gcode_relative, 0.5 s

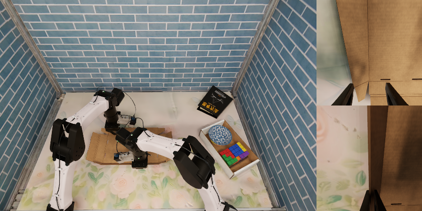R 230 12 43, 1 0 -100, 100 0 1, 7. L 410 153 65, -1 1 -100, -100 0 1, 49. Camera -119 -62 895, 64 -1 -77, -1 -100 0

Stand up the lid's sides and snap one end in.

T1 G91 G1 X0.0 Y0.5 Z0.0 A0.0 B0.0 C0.0 S1.5
T2 G91 G1 X0.0 Y0.0 Z0.0 A0.0 B0.0 C0.0 S48.2
